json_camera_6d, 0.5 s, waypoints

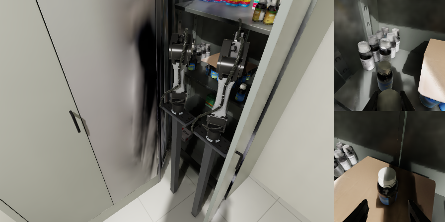R 404 -344 1116, 35 -30 89, 93 25 -28, 53. L 169 -366 1255, 42 -37 83, 90 27 -34, 30. Camera 696, 0 -75 -66
{"right": {"position": [0.404, -0.344, 1.116], "rotation": [0.135, -0.923, -0.362, 0.927, 0.246, -0.283], "gripper": 0.053}, "left": {"position": [0.169, -0.366, 1.255], "rotation": [0.095, -0.889, -0.448, 0.901, 0.268, -0.341], "gripper": 0.030}}

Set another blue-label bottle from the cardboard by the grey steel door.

{"right": {"position": [0.404, -0.344, 1.116], "rotation": [0.135, -0.922, -0.364, 0.927, 0.247, -0.283], "gripper": 0.054}, "left": {"position": [0.171, -0.349, 1.274], "rotation": [0.083, -0.852, -0.518, 0.901, 0.286, -0.326], "gripper": 0.000}}
